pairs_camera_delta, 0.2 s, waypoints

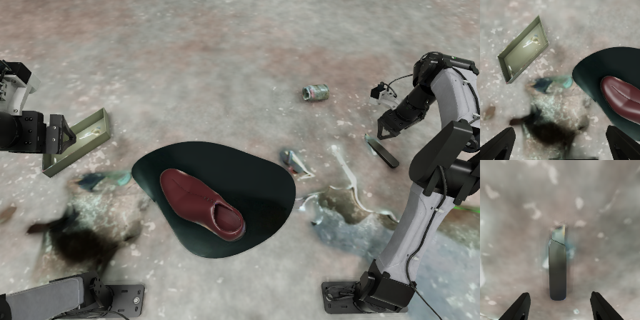R 453 -88 787, -3 45 89, 86 -45 25, 62. L -375 -43 497, -1 4 100, 100 1 1, 92. Camera 724, 2 -48 -88

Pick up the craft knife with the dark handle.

R: position x=+0 y=+4 z=+2 rotation rx=-1.1 ry=+0.0 rz=-0.1
